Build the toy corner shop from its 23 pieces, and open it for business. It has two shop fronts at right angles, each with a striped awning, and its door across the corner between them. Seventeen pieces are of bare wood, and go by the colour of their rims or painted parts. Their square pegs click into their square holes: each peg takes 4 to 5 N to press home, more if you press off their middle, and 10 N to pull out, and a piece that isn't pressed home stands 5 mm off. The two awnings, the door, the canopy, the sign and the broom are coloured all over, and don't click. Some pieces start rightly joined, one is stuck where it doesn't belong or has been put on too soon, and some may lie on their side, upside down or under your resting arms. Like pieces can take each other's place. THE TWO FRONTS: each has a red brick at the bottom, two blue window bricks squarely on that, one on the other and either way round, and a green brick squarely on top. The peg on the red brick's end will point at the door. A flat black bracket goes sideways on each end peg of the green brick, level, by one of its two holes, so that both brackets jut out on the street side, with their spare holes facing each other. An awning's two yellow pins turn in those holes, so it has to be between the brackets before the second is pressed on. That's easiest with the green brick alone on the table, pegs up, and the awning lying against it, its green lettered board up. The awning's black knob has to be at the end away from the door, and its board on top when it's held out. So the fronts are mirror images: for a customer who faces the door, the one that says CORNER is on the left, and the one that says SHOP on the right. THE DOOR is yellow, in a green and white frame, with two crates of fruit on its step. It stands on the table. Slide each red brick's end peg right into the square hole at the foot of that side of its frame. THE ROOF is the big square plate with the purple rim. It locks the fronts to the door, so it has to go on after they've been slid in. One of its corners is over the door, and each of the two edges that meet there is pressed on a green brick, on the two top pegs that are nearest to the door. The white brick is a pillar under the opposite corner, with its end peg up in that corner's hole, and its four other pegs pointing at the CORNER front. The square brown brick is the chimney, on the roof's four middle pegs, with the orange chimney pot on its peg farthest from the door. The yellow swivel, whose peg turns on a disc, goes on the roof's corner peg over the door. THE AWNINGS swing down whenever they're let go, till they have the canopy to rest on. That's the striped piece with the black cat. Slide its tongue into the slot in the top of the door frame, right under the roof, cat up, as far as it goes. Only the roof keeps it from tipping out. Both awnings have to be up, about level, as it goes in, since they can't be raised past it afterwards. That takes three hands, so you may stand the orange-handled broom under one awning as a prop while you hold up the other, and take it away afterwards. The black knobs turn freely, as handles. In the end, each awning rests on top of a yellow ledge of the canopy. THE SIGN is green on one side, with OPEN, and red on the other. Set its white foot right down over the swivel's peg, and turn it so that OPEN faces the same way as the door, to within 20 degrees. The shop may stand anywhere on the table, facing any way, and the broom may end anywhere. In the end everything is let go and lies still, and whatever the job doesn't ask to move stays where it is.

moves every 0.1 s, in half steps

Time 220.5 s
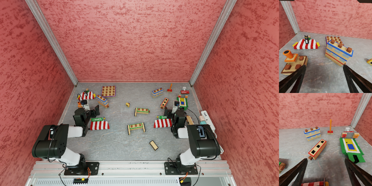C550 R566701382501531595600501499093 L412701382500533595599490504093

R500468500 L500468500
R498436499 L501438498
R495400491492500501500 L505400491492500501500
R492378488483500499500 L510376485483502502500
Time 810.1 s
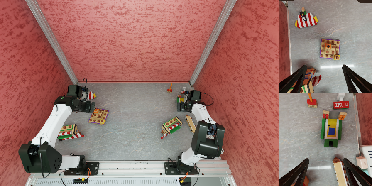C550 R588700380505586551600497496086 L415679363499590544600504495089

R528532531509514508500 L495488503516500500500
R529534524508514506500 L496484502514498499500
R525528520508512506500 L495476503517498498500
R515524520506508505500 L496470505517498498500
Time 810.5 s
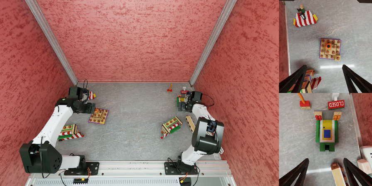C550 R592704382506585553599499490086 L415682362499590544600504495089

R508522522505504504500 L496468502517500498500
R503524518 L496466502517500498500
R503522518 L496466502514500499500
R503520518 L496466502514498499500
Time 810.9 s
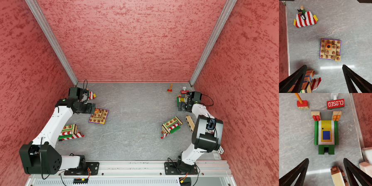C550 R593707384506585553599499489086 L415682363499589545600504495089

R502518517 L496466502514498499500
R501514514 L495466503514498499500
R501510511 L496466502514500499500
R499508510 L496466502514500499500
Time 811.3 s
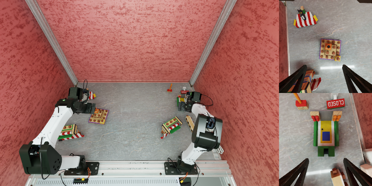C550 R593708385507585553599499489086 L415682363499589545600504495089

R499508507 L496466502513500500500
R499508507 L494466501513498500500
R499508507 L494466501513498500500
R499508507 L496466502513498497500
R499508507 L496466502513500497500
R499510507 L496466502513500497500
R499510507 L496466502513500500500
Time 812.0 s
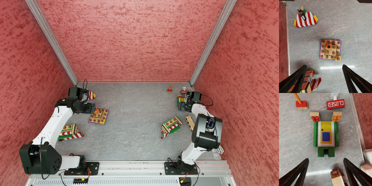C550 R593708385507584553599499489086 L415682363499589545600504496089

R499508504 L496466502513500500500
R499504504 L497466500513500500500
R499504504 L497466500513500497500
R499504504 L497466500513500497500
R499504504 L497466500513500497500
R499504504 L497466500513500500500
R500504503 L497466500513500500500
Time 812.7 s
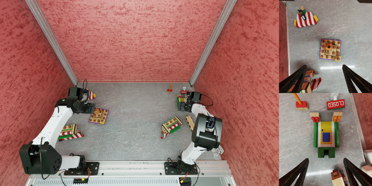C550 R593708386506584554599500489086 L415682363499589545600504496089

R499504502 L497466500513500500500
L497466500513500497500
L497466500513500497500
L499470502511500499500
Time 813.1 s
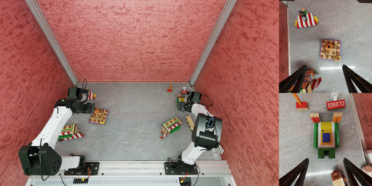C550 R593708386506584554599500489086 L415681363499589546600504496089

L497474503510500501500
R500504497 L497476503508500499500
R500504497 L497476503508500499500
R500504497 L499476502508500499500
L497476503508500499500
L497476503508500499500
L497476503508500499500
L497476503508500499500
L497476503508500499500
L497476503508500499500
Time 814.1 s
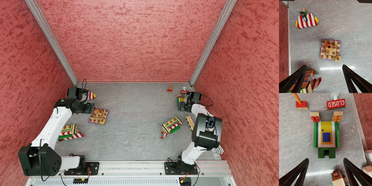C550 R593709386506584554599500489086 L415681362499588547600504496089

L500478503508500499500
L500484503506500499500
L502492504
L502496504
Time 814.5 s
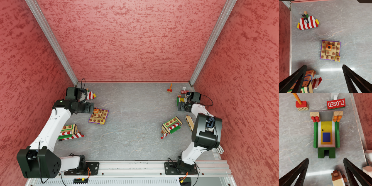C550 R593709386506584554599500489086 L414678362499587549600504496089

L502496504
L502496504
L502496504
L500498503
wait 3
R502514504
R505528509
R504526508
R504522511
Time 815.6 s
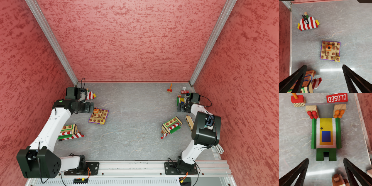C550 R594713386505585552599501488086 L414678363499587550600504496089

R503514515
R502506517
R500508516
R500506516
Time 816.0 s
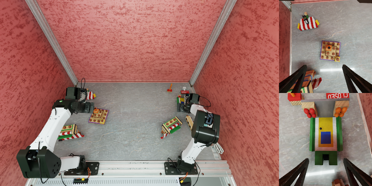C550 R594716388506585553599501488086 L414678363499587550600504496089

R499508517
R499510517
R499508520
R500504518
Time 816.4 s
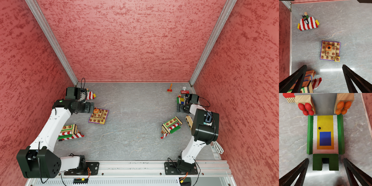C550 R594719389505585552599501488086 L414678363499587550600504496089

R499498517
R500490516507500498500
R500488516507500498500
R500488513
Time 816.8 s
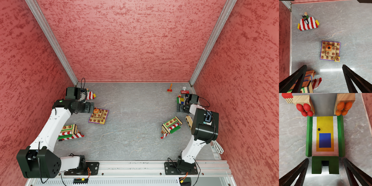C550 R595719390506584553599501488086 L414678363499587550600504496089

R498490509
R496492507
R496492507
R498492506
R498492506
R496492507
R496492507
R498492506
R496492507
R498492506
R496492507
R496492507
R496492507
R496492507
R496492507
R498492506
R498492506
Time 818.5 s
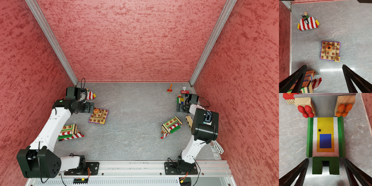C550 R594719390506584554599501489086 L414678363499587550600504496089

R499492507
R501494506
R501494506
R501492506
R499494504
R499494504
R499494504
R502494504
R502494504
R502494504
R502494504
R502494504
R502494504
R502494504
R502494504
R502494504
R502494504
R500494503
R502496501
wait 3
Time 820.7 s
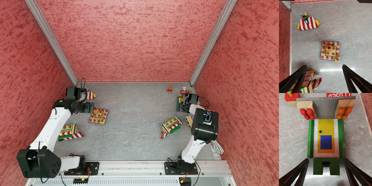C550 R594719391506584554599501489086 L414678363499587550600504496089

R502498501500502500460
R500498500500502500460
R500498500500502500471
R500498500500500500486
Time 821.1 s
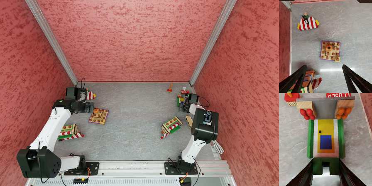C550 R594719391506584554599501488053 L414678363499587550600504496089

R500498500500500500486
R500498500500500500486
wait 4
R500466500
R500436503
R482418506496490492490
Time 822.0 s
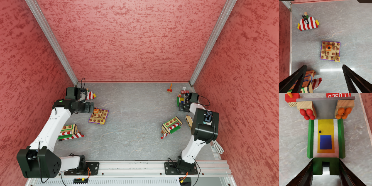C550 R594716391506585552599501488053 L414678363499587550600504496089

R467406509493482484490
R445426504489472475490
R437454494483466470490
R437480482477464468490
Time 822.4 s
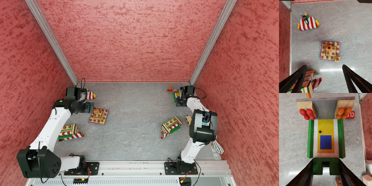C550 R584706394507586550600491502053 L414678363499587550600504496089

R444488477475462464490
R451484480478462464490
R453486482479462462490
R456488481479462462490
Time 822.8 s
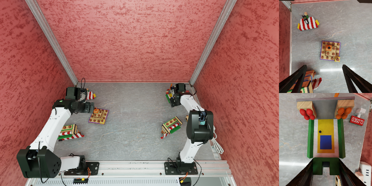C550 R573703393511589544594476524053 L414678363499587550600504496089

R455492479478462461490
R458496478478462461490
R460500477476462460490
R462502474476462460490
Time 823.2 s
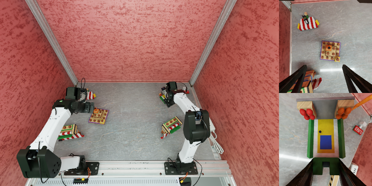C550 R563700391518590541582464544053 L414678363499587550600504496089

R463502472476462460490
R465498473478462458490
R468496473478462458490
R468494473479462456490
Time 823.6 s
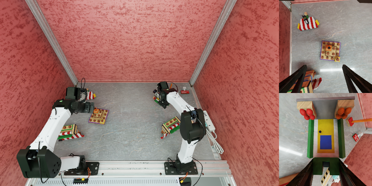C550 R554698389525589538564455563053 L414678363499587550600504496089

R470492470479462456490
R472492469479462456490
R473492470479462456490
R473490470480462455490
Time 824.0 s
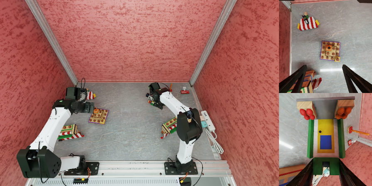C550 R545695385532587539541451577053 L414678363499587550600504496089

R474490468480462455490
R476488467482460453490
R477486468482460453490
R479486469483462452490
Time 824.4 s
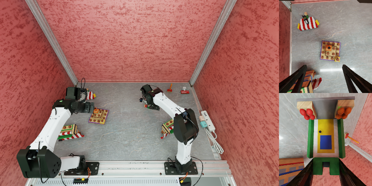C550 R537692382538583542515450585053 L414678363499587550600504496089

R479484469484462450490
R479484469483462449490
R482484469483462449490
R482482469484462448490
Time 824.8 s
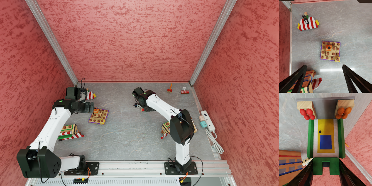C550 R529689378543578547489453588053 L414678363499587550600504496089

R484480469485462446490
R484480466485462446490
R483480467486462444490
R484480469486462444490
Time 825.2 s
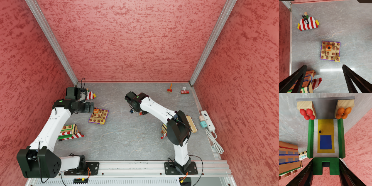C550 R521686373546571553464461585053 L414678363499587550600504496089

R483478470488462443490
R484480469488462443490
R484480469487462440490
R486484470487464440490
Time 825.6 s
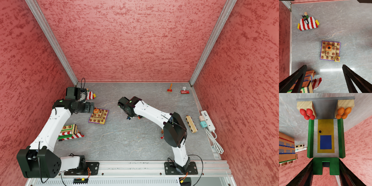C550 R514683368547565560442472576053 L414678363499587550600504496089

R489488473489466441490
R500490482490474450490
R507498485490478453490
R509502489490482455490
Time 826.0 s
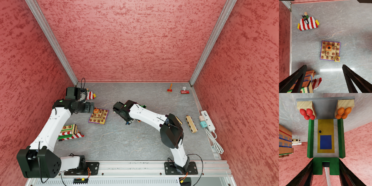C550 R509683365548560564429484568053 L414678363499587550600504496089

R512506489491484458490
R513510490491488464490
R518510494493492468490
R523514498495494472490
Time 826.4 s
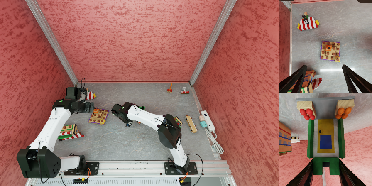C550 R508684364549559565425490565053 L414678363499587550600504496089

R524518496495496472490
R524522496495496472490
R524520496495496475490
R524516496495496475490
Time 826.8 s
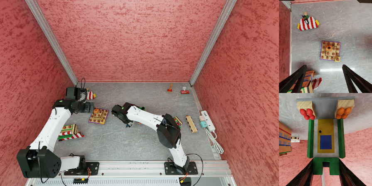C550 R508686364549558565425491565053 L414678363499587550600504496089

R523510498496496476490
R523508498496496476490
R523508498496496476490
R523508498496496476490
R523508498496496476490
R524508496496498476490
R524508496496498476490
R524508496496498476490
R524508496496498476490
R524506496496498476490
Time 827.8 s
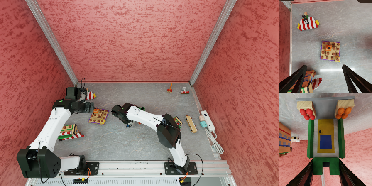C550 R508686364550558565424492565053 L414678363499587550600504496089

R524506496496498476490
R522506495497498479490
R521504497497498482490
R519502495497498482490
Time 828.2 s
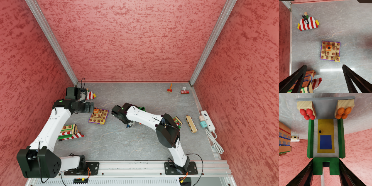C550 R508686365551557565424493565053 L414678363499587550600504496089

R519502495497498482490
R519502495497498482490
R519504495496498483490
R519504495496498483490
R519504495496498483490
R521504494496498483490
R521504494496498483490
R518502494496498483490
R515500497496498486490
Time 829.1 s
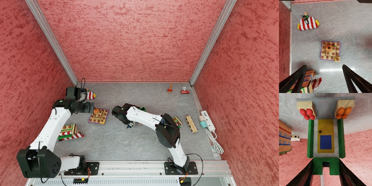C550 R509687364552556565424495565053 L414678363499587550600504496089

R515500497497498487490
R513500497497498487490
R513500497497498487490
R513500497497498487490
R513500497497498487490
R513500497497498487490
R513500497497498487490
R513502497496498489490
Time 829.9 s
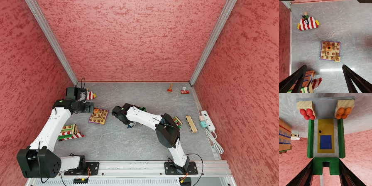C550 R509686364553555565424497564053 L414678363499587550600504496089

R510502498496498492490
R507502498
hold
hold
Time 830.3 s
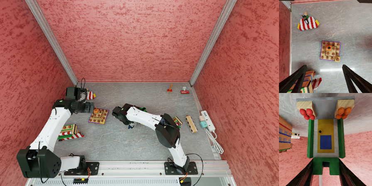C550 R510687364554554565423500564053 L414678363499587550600504496089

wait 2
R503510500
R503522500
R502530501
R496530505
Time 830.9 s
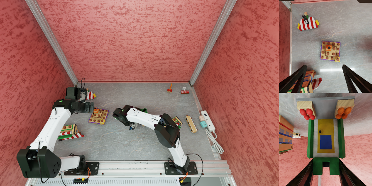C550 R512690363555554564423503564053 L414678363499587550600504496089

R492524506
R491522508
R492522506
R492520506
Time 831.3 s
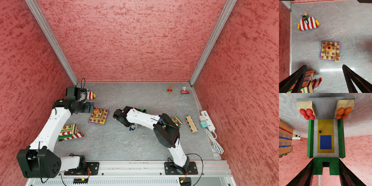C550 R511693363555554564423503564053 L414678363499587550600504496089

R493520505
R492518506
R493518505
R492516506
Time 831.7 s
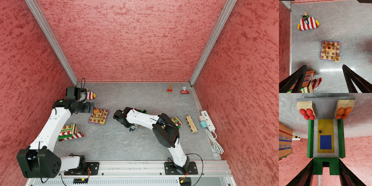C550 R511695363555554564423502564053 L414678363499587550600504496089

R493514505
R493508505
R493506505
R495504506
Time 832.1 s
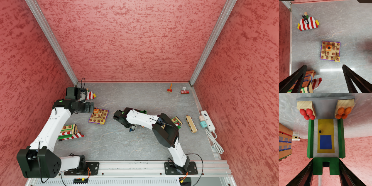C550 R511696363554554564423502564053 L414678363499587550600504496089

R495504506
R493504505
R493504505
R495504503
R495504503
R495504503
R496504505
R496504505
R496504505
R495504503
R496504502
R496504502
R497504503
R497504503
R497504503
R496502502
R496502502
R497502503
R497502503
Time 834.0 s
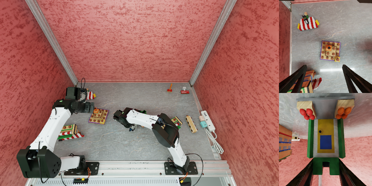C550 R511696363554554564423501564053 L414678363499587550600504496089

R497502503502502501526
R496502502500502500526
R496502502500502500519
R497502500
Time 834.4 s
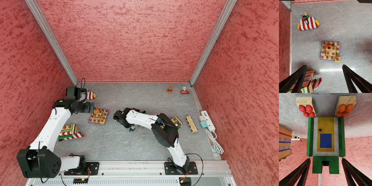C550 R511696364555553565423502563078 L414678363499587550600504496089

R497500500
R496498502
R496498499
R477480478
R461462457
R459448458506506518500
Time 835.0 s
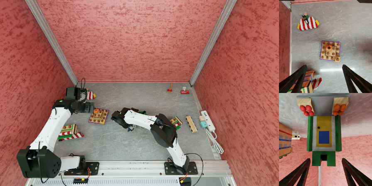C550 R507693362554552566422500563078 L414678363499587550600504496089

R474446463511512530500
R504452480512522539500
R515446492513528550500
R517442496511532559500
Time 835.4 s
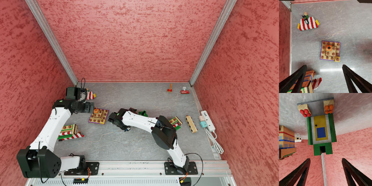C550 R506688359552554567427487567078 L414678363499587550600504496089

R518444497509534565500
R515456497504536564495
R513466497502536564495
R507474495499538564495
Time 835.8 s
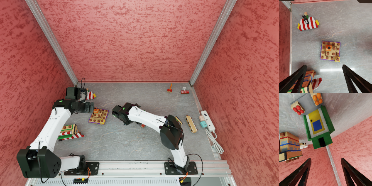C550 R510683360549562561443469576074 L414678363499587550600504496089

R506476492497538566500
R504476493496538567500
R501476493496538567500
R497476495496538567500
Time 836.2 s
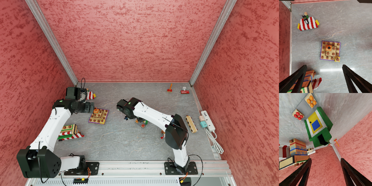C550 R514682361544573552465461585072 L414678363499587550600504496089

R492478494495538569500
R487480494495538569495
R484480494495540569495
R481480495495540569500
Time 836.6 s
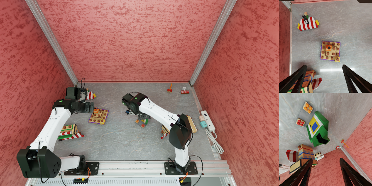C550 R517682361536583542491459591068 L414678363499587550600504496089

R478480495495540569500
R475476495494538570500
R473476495492538569500
R471476494491538568500
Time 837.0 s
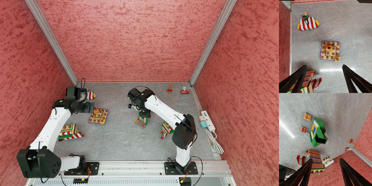C550 R518682361524592532517463591068 L414678363499587550600504496089

R468478494489538566500
R465476495489538566500
R465474495489538566500
R464472496488536568500
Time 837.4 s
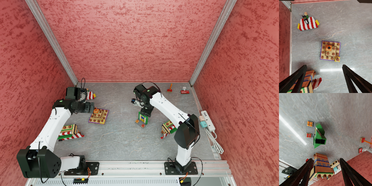C550 R519682361510597523541475588068 L414678363499587550600504496089

R463474495486536567500
R460476495487532562500
R457478498488528558500
R457482498493518549500
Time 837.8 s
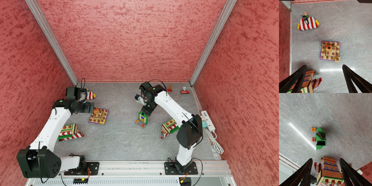C550 R519683361495599515558491581068 L414678363499587550600504496089

R459484500498512540500
R460486501502506533500
R461484504505504528500
R464484506507504526500
